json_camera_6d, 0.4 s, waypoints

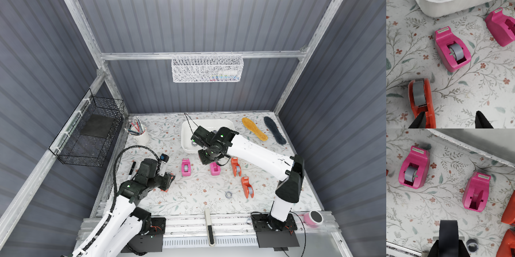R 69 145 756, -10 42 90, 93 -28 23, 18. L -119 234 777, 43 7 90, 87 24 -44, 49. Camera 886, -1 -63 -77
{"right": {"position": [0.069, 0.145, 0.756], "rotation": [-0.348, -0.865, 0.361, 0.932, -0.280, 0.228], "gripper": 0.018}, "left": {"position": [-0.119, 0.234, 0.777], "rotation": [0.246, -0.968, -0.041, 0.867, 0.239, -0.438], "gripper": 0.049}}

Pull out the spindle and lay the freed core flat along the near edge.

{"right": {"position": [0.048, 0.118, 0.700], "rotation": [-0.393, -0.903, 0.172, 0.902, -0.343, 0.261], "gripper": 0.000}, "left": {"position": [-0.103, 0.216, 0.760], "rotation": [0.230, -0.945, -0.234, 0.799, 0.321, -0.509], "gripper": 0.050}}
